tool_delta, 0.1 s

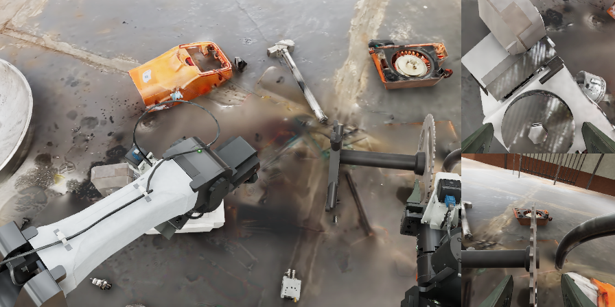R 368 654 275, 26 15 95, 95 -22 -22, 51. L -114 680 268, -41 86 31, 57 -3 82, 92. Camera 800, 0 88 47, 100 0 0

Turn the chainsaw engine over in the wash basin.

R494497505502499500499 L505499501499500502500
